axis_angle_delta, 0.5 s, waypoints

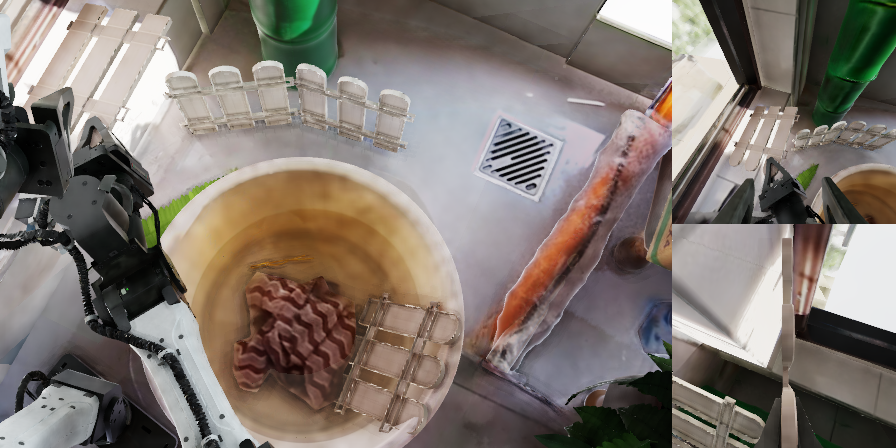R 285 401 210, 55 79 -28, -5 37 93, 7. L 250 341 443, 71 43 -56, 51 -86 -1, 48. Camera 198 -18 1016, 19 14 -97, 59 -81 0

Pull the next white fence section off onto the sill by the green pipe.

right position: 0.0 1.4 -0.4; rotation: 0.94 -0.32 -0.08 2.7; gripper: 0.0
left position: 0.0 0.0 0.0; rotation: -0.34 0.94 0.00 0.1; gripper: 4.7
